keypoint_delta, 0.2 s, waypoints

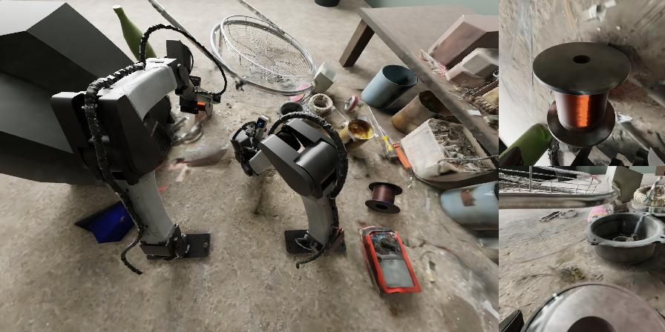R 66 492 400, 47 14 87, 87 11 -49, 92. L -230 433 505, -13 82 55, -13 54 -83, 93. Camera 551, 1 91 41, 100 -1 0

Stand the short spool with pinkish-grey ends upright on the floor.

R504521493488530499501502502 L500500500499500500500500500
